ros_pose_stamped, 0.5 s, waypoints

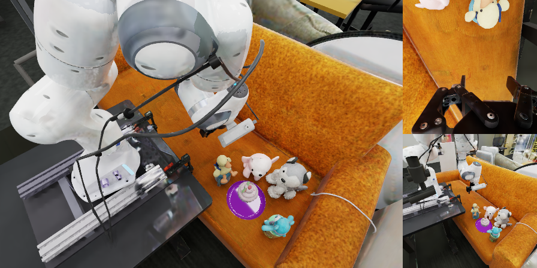R 375 -75 291, 5 27 -96, -99 12 -2, 75. Camera 1 -451 1056, 35 43 -83, 78 -63 0
pose: {position: {x: 0.3745, y: -0.0753, z: 0.2912}, orientation: {x: -0.659, y: 0.740, z: 0.085, w: 0.108}}
gripper: {position: 0.0754}

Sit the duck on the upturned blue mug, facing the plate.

pose: {position: {x: 0.3751, y: -0.0816, z: 0.2939}, orientation: {x: -0.653, y: 0.746, z: 0.074, w: 0.106}}
